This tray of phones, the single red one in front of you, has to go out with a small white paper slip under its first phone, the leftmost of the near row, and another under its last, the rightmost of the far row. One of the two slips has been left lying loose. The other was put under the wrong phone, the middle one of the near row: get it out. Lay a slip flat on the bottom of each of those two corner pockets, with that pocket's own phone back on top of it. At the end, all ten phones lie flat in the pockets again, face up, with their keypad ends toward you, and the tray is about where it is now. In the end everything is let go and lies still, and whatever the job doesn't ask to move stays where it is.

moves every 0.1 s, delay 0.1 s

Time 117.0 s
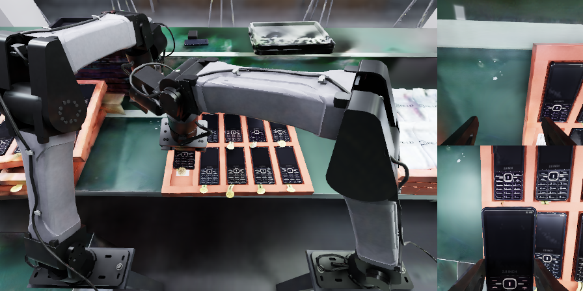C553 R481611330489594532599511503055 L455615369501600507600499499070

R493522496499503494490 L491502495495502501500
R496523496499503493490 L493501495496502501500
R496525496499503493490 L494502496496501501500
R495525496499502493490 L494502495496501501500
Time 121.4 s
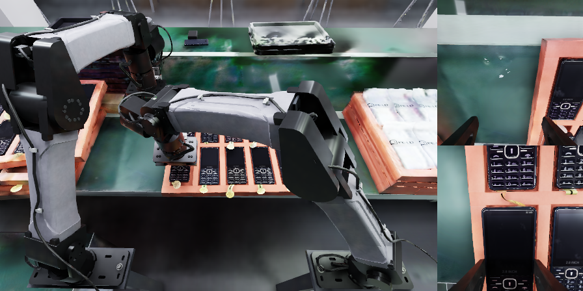C553 R477625328499596529600501501055 L452615368499600502600501497070

R503514499499500497490
R503513499499500497490
R502510499
R502506500
R501503500
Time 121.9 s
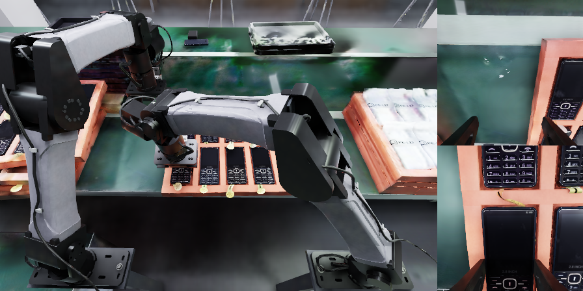C553 R477628328501596528600498501055 L452615368499600502600501497070

hold
hold
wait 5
R500501500500500500514
R500500500500500500508
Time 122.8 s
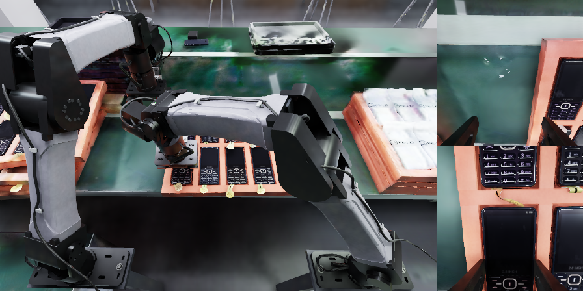C553 R478628328502596528600498501055 L452615368499600502600501497070

hold
hold
hold
hold
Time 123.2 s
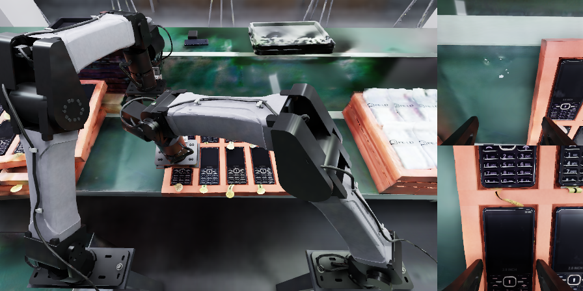C553 R478628328502596528600498500063 L452615369499600502600501497070

hold
R499496500500500501500
R499492500500500502500
R498481501501500505500
R497470502502499507500
R505460506502499509500 L503500499
R513448511503499511500 L506500497
R513449512502499512500 L506500497
R519457517501499510509 L510499494
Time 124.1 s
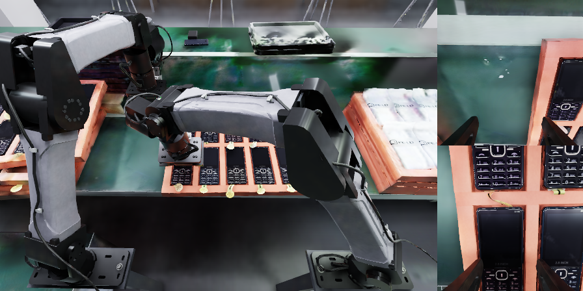C553 R481624329501596529600499500063 L452616368499600502600501497070

R524471517499498508509 L514497493
R531481516497497505506 L518496491
R533482518497497505500 L525493488502500498500
R532479519498496506500 L530491486503499498500
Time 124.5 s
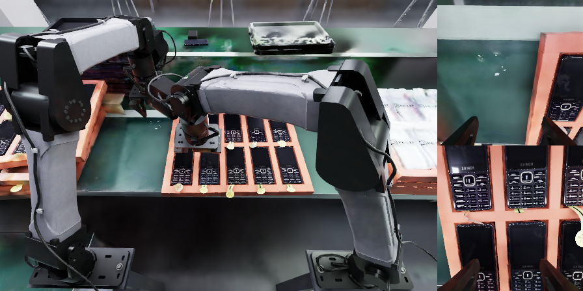C553 R492620335501596527600500497071 L455618366499600500600501497070

R530477519498495507500 L533490484503499497500
R530477518498495507500 L536490483504499497500
R530478519498495507500 L537492482503498497500
R530479518498495506500 L537492482503498496500
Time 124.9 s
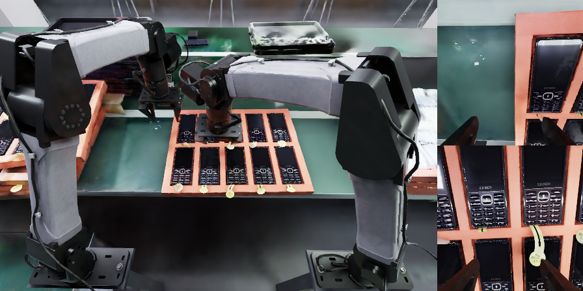C553 R505619342502597523600499496071 L463617361499600501600501495070

R531480517498495506500 L538493482503497496500
R532481517498494506500 L538493481503497496500
R533481515498494505500 L539492481502497496500
R533480516499494505500 L539492481502497496500
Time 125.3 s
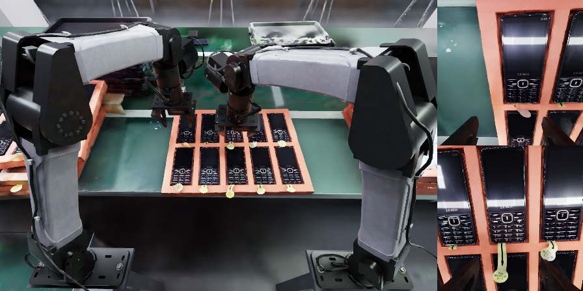C553 R518619349502598519600499496071 L473617355499600503600501495070

R532480515499494505500 L538492480502497495500
R533481514498494505500 L537492480502497495500
R534481513498495505500 L538492479502497495500
R535481513497495504500 L539492479502497496500
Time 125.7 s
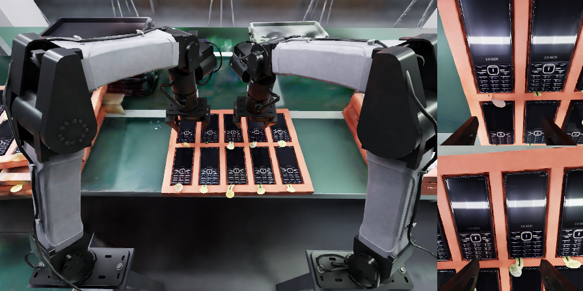C553 R529619356502598518600499497071 L482617350500600505600500495070

R534481513497495504500 L538493479502498496500
R533482514497494504500 L540493477501498496500
R532487516496494503500 L543492477501497495500
R525492512495494503500 L538492481501497495500
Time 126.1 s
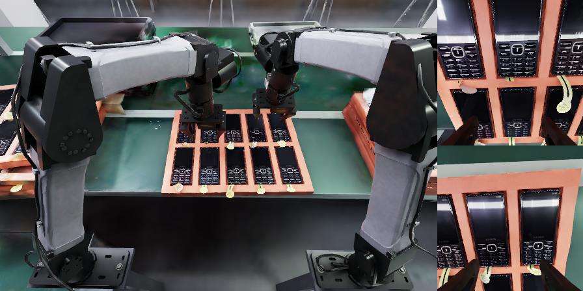C553 R544617363502599516600498496071 L494616342501600506600499495070

R518501507494495503500 L541493482502497495500
R513506502494495503500 L541496482501497495500
R507505501495495504500 L537498484501497496500
R502505501497496504500 L535504485500498497500
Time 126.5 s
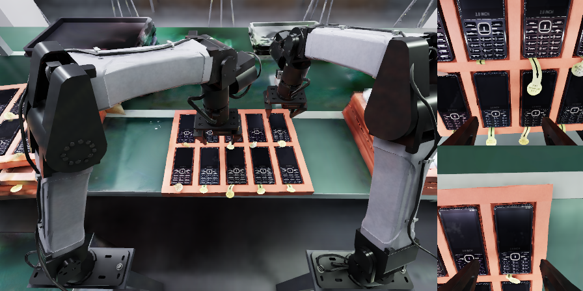C553 R552619366503599512600497498071 L503614336504600508600496495070

R498504500498497504500 L530510487499497498500
R496504500498497504500 L526512490499497499500
R495503499498498504500 L520510493
R495503500499498504500 L518510495
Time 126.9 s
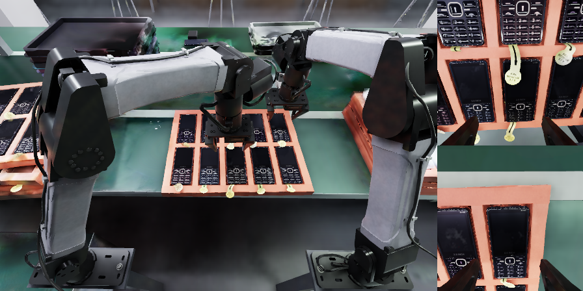C553 R554621367504599510600496499071 L510615332505600508600495496070

R495500500499498505500 L516511497499499500500
R495499500499498505500 L515513497
R495499499499498505500 L515514496
R495499500500499504500 L512514496
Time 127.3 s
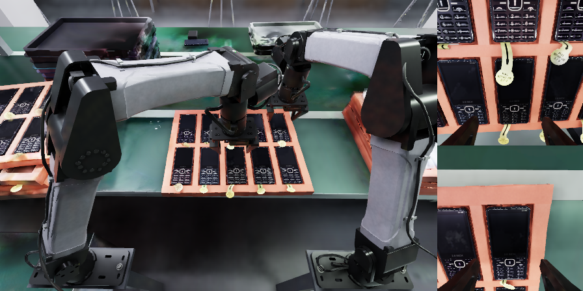C553 R554622367503600509600496500071 L513617331505600508600495497070

R496499500500499504500 L511513497499499500500
R497499500 L509515497
R498499500 L507516496
L506515496498500502500
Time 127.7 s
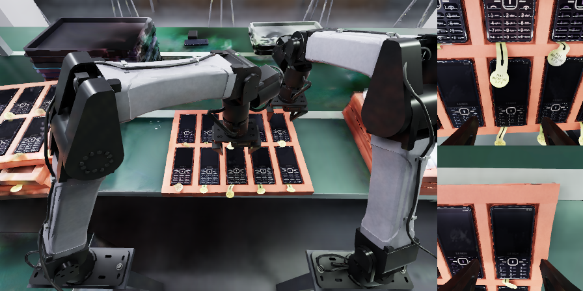C553 R553622366500600508600500501071 L514618331506599509600494498070

L505515495497500503500
L505514495497500503500
L506512495
L507508496
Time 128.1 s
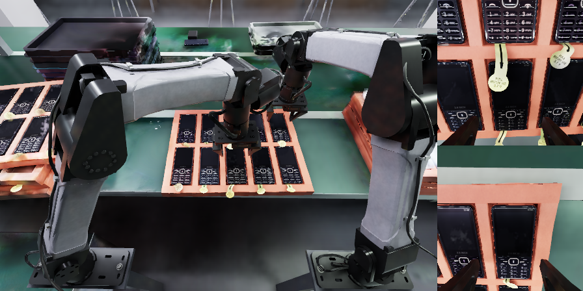C553 R553622366499600508600500501071 L514620331505600508600495498070

L506505497
L504501499
hold
hold
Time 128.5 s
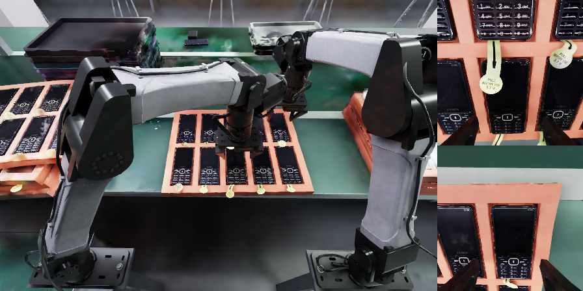C553 R553622366499600508600500501071 L516621330504600507600496498070

hold
L499501498
L499501498
L499501498
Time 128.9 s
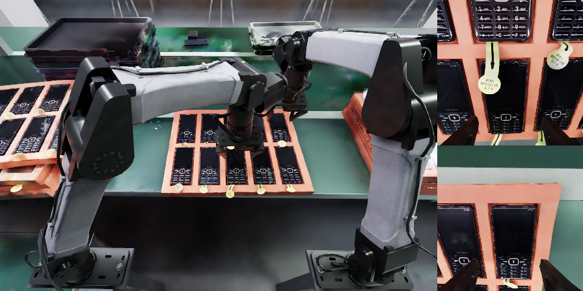C553 R553622366499600508600500501071 L516621330504600508600496498070

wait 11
R501506499498500499500 L498506499499500501500
R502512499497500499500 L497512498498500503500
R501512499497500499500 L497512498498500503500
R501516499495500499500 L497516498498500503500
R502519498494500498500 L497514497498500503500
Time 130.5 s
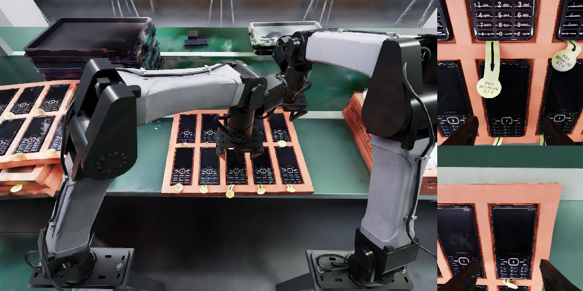C553 R553622366500600508600500501071 L516623330503600506600497498070

R502520499494500498500 L497514498498500503500
R502515500496500499500 L497513498498500503500
R502511501 L497513498498500503500
R502511501497500499500 L497512498
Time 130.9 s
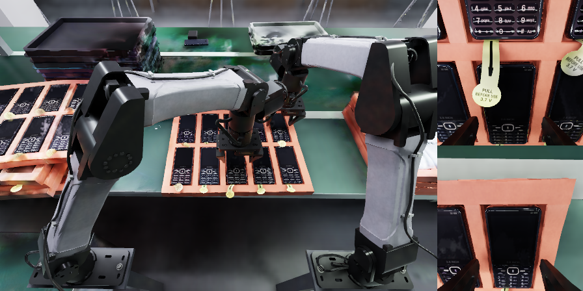C553 R553627366501600503600499501071 L516626329500600505600500498070

R502510501 L497509498
R502513500497500499500 L497509498
R502513500497500499500 L498509499499500502500
R501510501 L499508500
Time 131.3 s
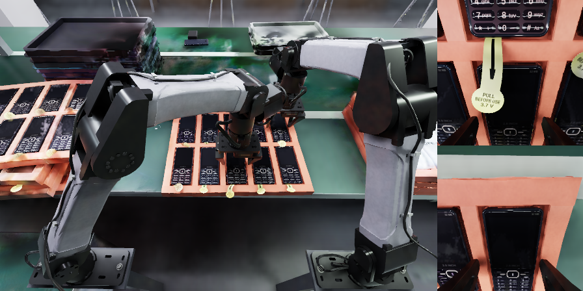C553 R553628365501600502600499501071 L515628329499600504600501498070

R501510501 L500507500
R501509501 L500504500
R501507501 L500503501
R501507501 L500503501
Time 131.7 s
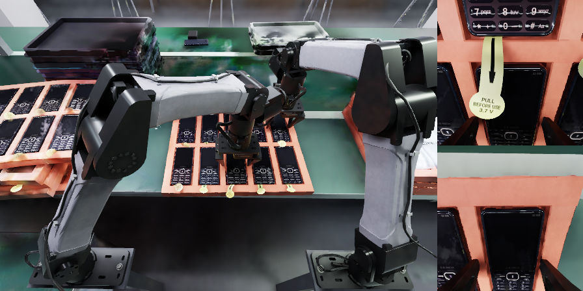C553 R553629365501600501600499501071 L515629329498600503600502498070

R501507501 L501503500
R501507502 L500503501
R501506501 L501502500
R501504501
R501503501
R501503501
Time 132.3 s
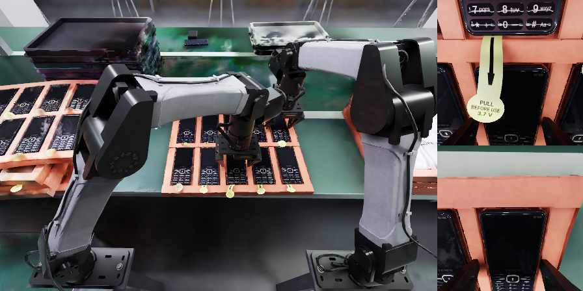C553 R553630365501600500600499501071 L515630328497600502600503498070

R501503501499500500474 L501500501500500499474
R501503501499500500474 L500500501500500499474
R501503501499500500485 L500500501500500499485
R501503500500500500492 L500500501500500499491
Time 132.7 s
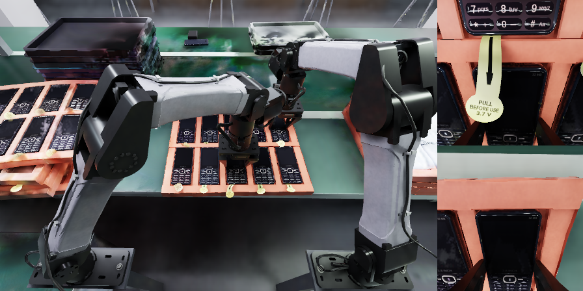C553 R553630366501600500600499502055 L515630328498600502600502498055

R501503500500500500492 L500500501500500499491
R501503500500500500492 L500500501500500499491
R501500500 L500496501
R501497500501500500490 L501492501502500498490
R501490502503500501490 L502482502504500496490
R500483503505500501490 L503472502505500493490
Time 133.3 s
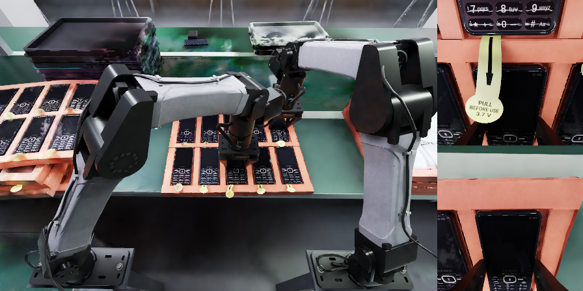C553 R553630366501600500600499502055 L515630328498600503600502498055

R501471504509500502490 L497459503507500490490
R502459505512500503490 L491446504509500488490
R510454502513500503490 L479448505508500490490
R517451498513500503490 L468458506505501493490
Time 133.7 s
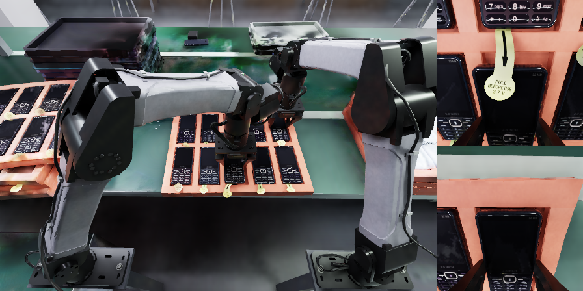C553 R553629366501600501600499502055 L513626327501600505600499498055

R521454496512500502490 L461473508503501496490
R526463491510500501490 L458484506501501499490
R529472487508499500490 L459487504501502499490
R532477484506498500490 L462484503502503498490
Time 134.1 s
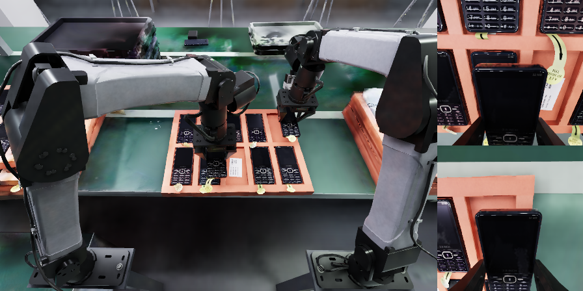C553 R561621363500600507600500500055 L499620328501600505600499500055

R533481486507498499490 L461483504502504497490
R532483488508498499490 L461483505502504497490
R529485488508498499490 L461485505502504497490
R524489491507497499490 L462486504502504498490
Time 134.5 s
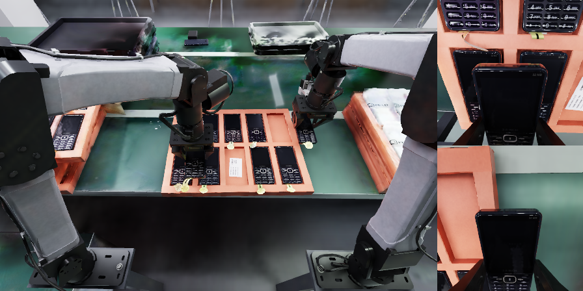C553 R571622358500600506600500499055 L487620328499600503600501501055

R519492494506497499490 L466487503502504498490
R514494496505497499490 L471487503503504498490
R509491498506498499490 L481487502503504498490
R505491500506498500490 L485487502503504498490
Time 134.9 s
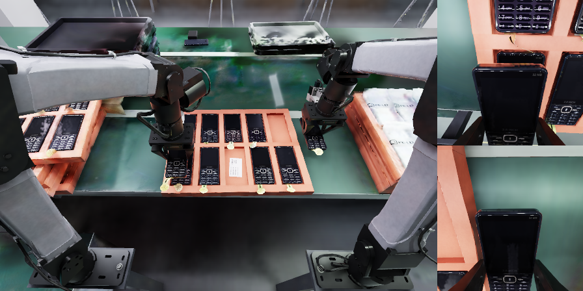C553 R578625354501600504600499500055 L473620328498600501600502500055

R503493501506499500490 L486487503503503498490
R503493501505499500490 L485488503503502498490
R502493500505499500490 L485488503503502498490
R502492500504499500490 L490487502504502498490
